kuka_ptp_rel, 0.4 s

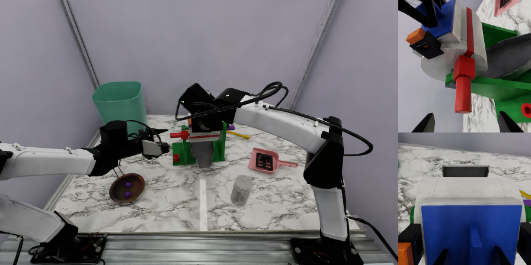R joints 60 120 123 -60 38 41, 345 -19 249, 75 7 -65, 11 -99 3, 40. L joints -32 80 34 33 21 71, 319 130 193, 59 -78 -21, -42 -8 -90, 60. Camera -176 7 636, 77 -1 -64, 0 -100 1

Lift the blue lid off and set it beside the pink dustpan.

R: PTP_REL {A1 0.07, A2 -0.08, A3 -0.03, A4 0.08, A5 0.07, A6 -0.12}
R: GRIP(19.3)
